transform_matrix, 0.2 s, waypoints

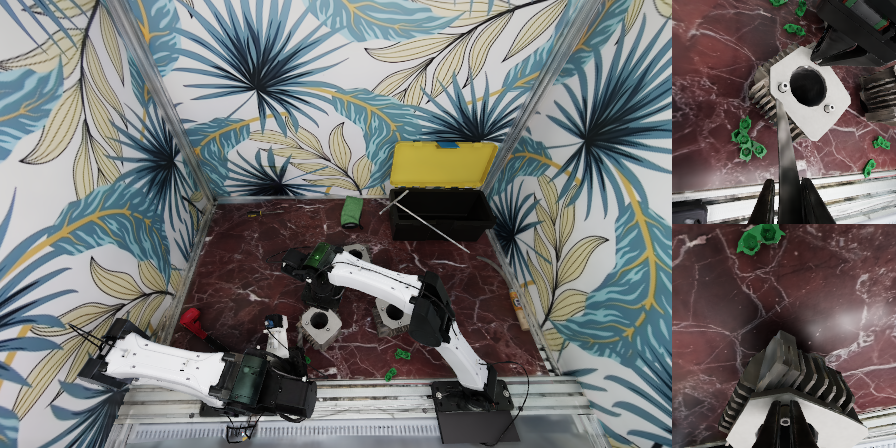R 215 91 107, 0 0 -100, -30 -95 0, 7. L 81 151 152, 58 -27 -77, 4 -93 36, 17. Camera -102 69 880, 62 -2 -78, -2 -100 1
right matrix: 0.953 -0.304 0.000 0.215 -0.304 -0.953 0.004 0.091 -0.001 -0.004 -1.000 0.107; gripper: 0.007
left matrix: 0.811 0.040 0.583 0.081 0.241 -0.932 -0.272 0.151 0.533 0.361 -0.766 0.152; gripper: 0.017

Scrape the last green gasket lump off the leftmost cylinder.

right matrix: 0.952 -0.306 -0.009 0.214 -0.306 -0.952 -0.004 0.090 -0.007 0.006 -1.000 0.104; gripper: 0.000
left matrix: 0.812 0.041 0.582 0.081 0.265 -0.914 -0.306 0.151 0.520 0.403 -0.753 0.157; gripper: 0.000
